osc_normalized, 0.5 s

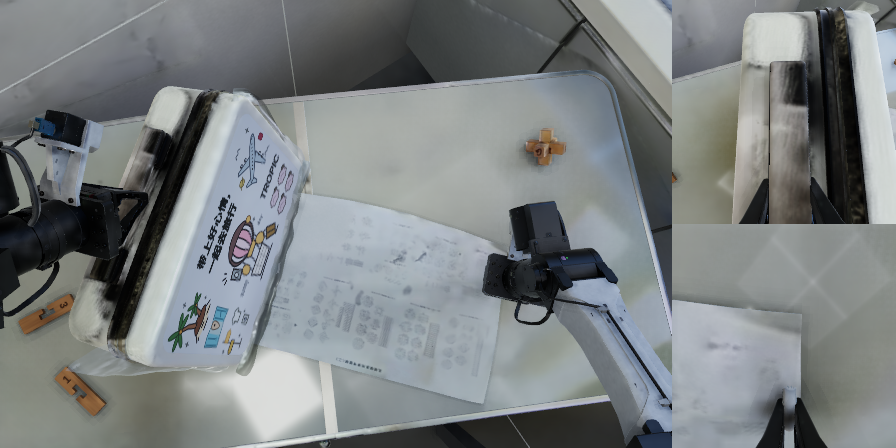R 374 -274 14, 3 0 -100, -24 -97 -1, 9. L 462 259 284, 49 -37 -79, -27 -93 27, 27. Camera 312 14 863, 19 -1 -98, -1 -100 0

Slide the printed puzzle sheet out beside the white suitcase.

[-0.003, 0.004, 0.189, -0.002, -0.001, -0.007, 1.00, -0.008, 0.011, 0.013, 0.002, -0.001, 0.011, 1.00]
